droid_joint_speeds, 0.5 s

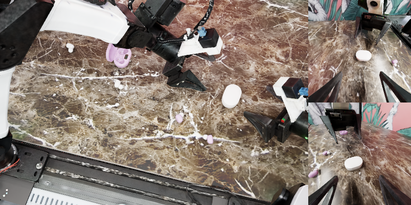R joints -23 89 22 -6 -68 -71, 252 -240 48, 46 81 -37, 87 -50 -1, 86. L joints -39 118 71 0 44 36, 291 -101 69, -10 -85 -52, -100 9 3, 83. Camera -94 -70 700, 40 10 -91, 23 -97 0

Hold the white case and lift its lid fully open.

[0.00, 0.00, 0.00, 0.00, 0.00, 0.00, 0.08, -0.03, 0.06, -0.01, 0.10, -0.02, -0.03, 0.12]
